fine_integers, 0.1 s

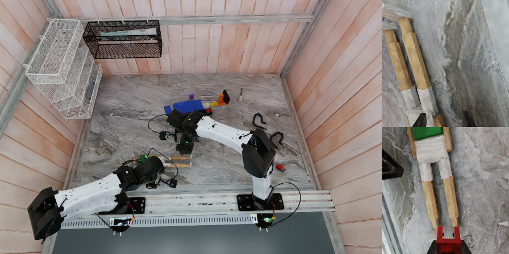R 215 34 107, -6 24 -97, 97 -21 -12, 22. L 135 126 43, 37 -39 -84, -81 31 -50, 34. Camera -148 -5 966, 49 0 -87, -2 -100 -1
21490,3369,10739,-22777,-18077,-1449,2180,13483,12630,4325,-15835,24528,-8318,3411

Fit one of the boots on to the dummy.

20713,1402,8301,-22780,-21150,121,0,13856,12411,4420,-16022,24178,-8520,3430
